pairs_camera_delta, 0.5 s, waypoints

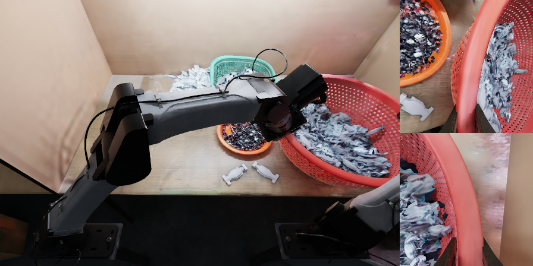R 636 -56 588, 2 15 99, 99 -16 1, 28. L 239 -12 541, 50 18 85, 79 -49 -36, 19. Camera 568, 0 -61 -79

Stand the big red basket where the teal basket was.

R: position x=-22 y=-41 z=-48 rotation rx=+2.2 ry=+0.2 rz=-0.2 grip=-28 | L: position x=-20 y=-44 z=-59 rotation rx=+2.0 ry=+2.3 rz=-2.4 grip=-19
